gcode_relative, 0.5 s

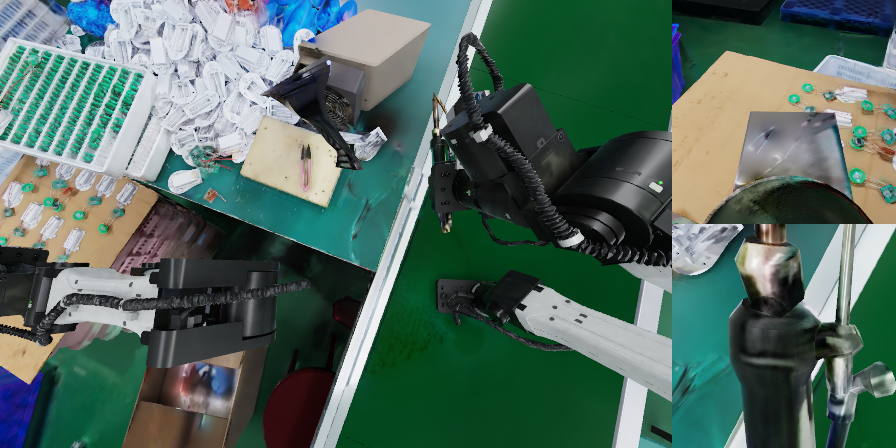R 202 -165 161, 42 7 -90, 17 -99 0, 32. L 12 583 153, 9 94 -32, 100 -9 0, 56. Camera 51 0 552, 17 3 -99, 5 -100 -2

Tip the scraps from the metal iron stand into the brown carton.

T1 G91 G1 X0.0 Y0.0 Z0.0 A0.0 B0.0 C0.0 S0.0
T2 G91 G1 X-56.6 Y17.8 Z-18.0 A-0.6 B0.0 C3.8 S14.9
